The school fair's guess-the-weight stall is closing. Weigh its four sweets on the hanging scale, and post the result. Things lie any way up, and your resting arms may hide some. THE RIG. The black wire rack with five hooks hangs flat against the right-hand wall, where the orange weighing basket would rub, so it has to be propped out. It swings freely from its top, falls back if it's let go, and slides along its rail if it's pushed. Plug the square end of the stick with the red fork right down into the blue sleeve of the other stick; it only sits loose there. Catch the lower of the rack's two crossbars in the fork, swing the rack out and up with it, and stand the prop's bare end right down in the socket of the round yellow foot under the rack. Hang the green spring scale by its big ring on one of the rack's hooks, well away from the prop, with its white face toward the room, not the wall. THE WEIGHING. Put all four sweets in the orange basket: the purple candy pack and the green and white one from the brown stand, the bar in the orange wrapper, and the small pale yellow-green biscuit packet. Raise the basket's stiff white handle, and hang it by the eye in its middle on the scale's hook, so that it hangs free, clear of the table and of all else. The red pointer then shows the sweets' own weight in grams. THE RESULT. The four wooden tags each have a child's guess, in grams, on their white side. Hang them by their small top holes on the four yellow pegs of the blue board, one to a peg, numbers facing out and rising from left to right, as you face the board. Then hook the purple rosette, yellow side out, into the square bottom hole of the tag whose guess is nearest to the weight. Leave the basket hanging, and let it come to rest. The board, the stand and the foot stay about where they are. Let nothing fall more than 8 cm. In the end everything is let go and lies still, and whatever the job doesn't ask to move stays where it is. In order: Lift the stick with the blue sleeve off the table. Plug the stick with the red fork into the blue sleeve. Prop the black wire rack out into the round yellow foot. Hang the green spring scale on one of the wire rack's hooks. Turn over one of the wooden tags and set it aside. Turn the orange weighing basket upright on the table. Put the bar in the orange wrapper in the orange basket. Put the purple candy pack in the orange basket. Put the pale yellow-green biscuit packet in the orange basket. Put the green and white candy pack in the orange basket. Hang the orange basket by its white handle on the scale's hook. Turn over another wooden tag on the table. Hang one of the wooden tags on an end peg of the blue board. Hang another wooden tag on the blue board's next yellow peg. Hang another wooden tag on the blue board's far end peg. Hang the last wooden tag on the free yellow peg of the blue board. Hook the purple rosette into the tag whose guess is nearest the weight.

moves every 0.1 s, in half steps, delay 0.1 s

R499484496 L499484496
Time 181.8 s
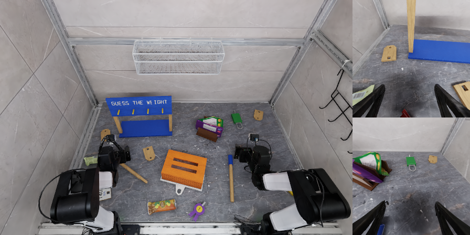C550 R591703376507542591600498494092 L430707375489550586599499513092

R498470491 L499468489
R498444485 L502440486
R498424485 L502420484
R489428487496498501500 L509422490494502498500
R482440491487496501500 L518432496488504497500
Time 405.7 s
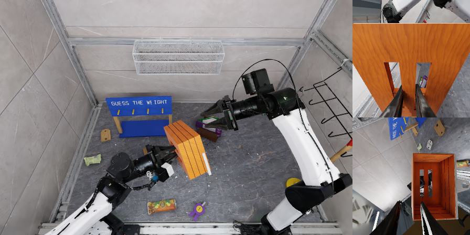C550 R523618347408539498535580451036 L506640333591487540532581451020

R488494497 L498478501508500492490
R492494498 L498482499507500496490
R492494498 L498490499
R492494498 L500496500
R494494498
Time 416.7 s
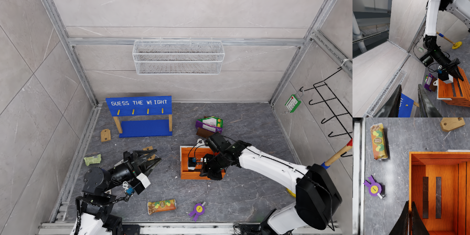C550 R531699334455589499501502600003 L489637325590480539536583459030

R510516494498502493498 L503522503489502501500
R507510498 L502514501494502500500
R505504497 L502510501
R503504497 L501508502
hold
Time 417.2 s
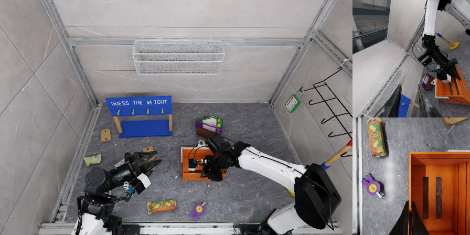C550 R532701334457590499502502600003 L490640325590482539536582455030

hold
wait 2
R502512501499500502498
R502524501
R501530502501500504498
R498530506
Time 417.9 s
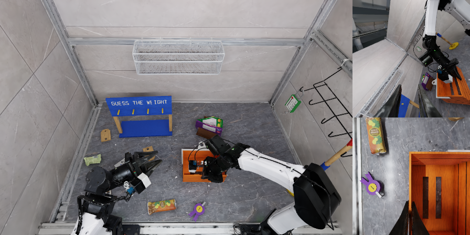C550 R533705332458591498502503600003 L490640326590482539536582455030

R495522511504502507498
R493516513504500507498
R493506513502500507498
R493500511
R496498507
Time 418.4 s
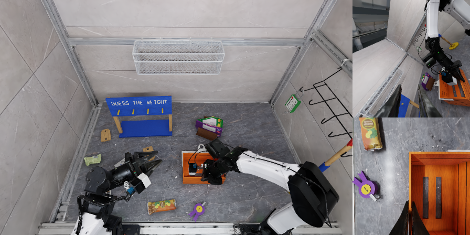C550 R533709333457590499502502600003 L490640326590482539536582455030

R497498503
R497498503
R497498503
R497498503499500504526
R497498503499500504526
R498498501499500502519
hold
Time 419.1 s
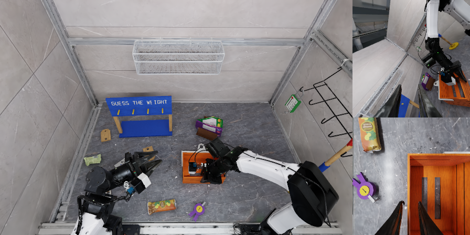C550 R532708334455589500502501600027 L490640326590482539536582455030

hold
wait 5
R513480497
R523460498
R523430498499500498500
R521404499501498498500
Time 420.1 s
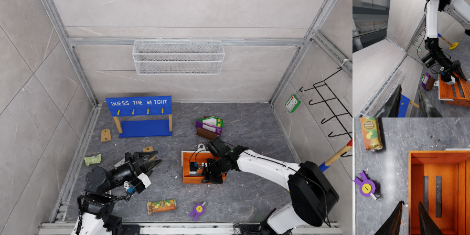C550 R534706334457590498503503600028 L490640326590482539536582455030

R514418493
R486448482496494491538
R459478468490494483538
R432488468489494479521
R452498477492498481500
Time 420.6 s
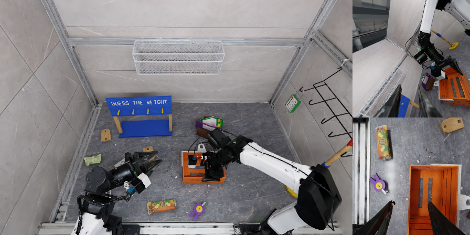C550 R527693332459591495496504600066 L490640326590482539536582455030

R460504479495504478500 L485492502500494500500
R459504477498504477500 L469486506501490498500
R436502475500502475500 L459478508502486499500
R452504479501502482500 L469478500503492497500
R461506477503506480500 L464474495502490499500
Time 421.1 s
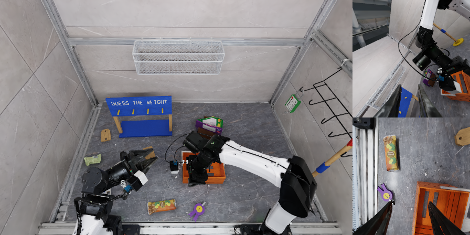C550 R513694327468594491492507599066 L484639328587482546539582458030

R460508471504506478500 L453472492502486499500
R443508464506504479500 L438464494502478499500
R456508470505502483500 L457474489501486498500
R465510468505504483500 L467482485498490499500
R466510466507506481500 L467488483496488501500
